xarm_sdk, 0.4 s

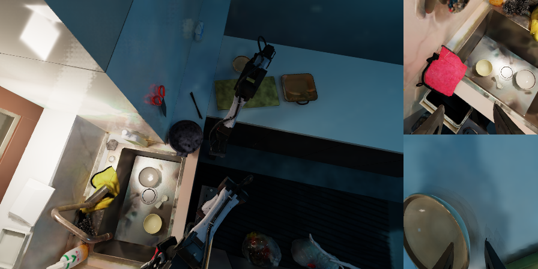R -90 -656 35, 20 -40 -89, -80 46 -39, 34. L 147 380 259, 47 33 -82, 59 -81 1, 57. Camera 55 106 1088, 6 -26 -96, -98 -21 0
right.set_servo_cartesian([-90.1, -655.7, 34.8, -156.5, -13.3, -125.8])
right.set_gripper_position(311)
left.set_servo_cartesian([146.7, 379.8, 258.6, 179.3, -34.9, 36.7])
left.set_gripper_position(526)

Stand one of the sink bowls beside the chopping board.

right.set_servo_cartesian([-85.6, -638.2, 91.0, -154.9, -19.4, -124.3])
right.set_gripper_position(317)
left.set_servo_cartesian([146.7, 379.6, 258.6, 179.3, -34.9, 36.7])
left.set_gripper_position(536)
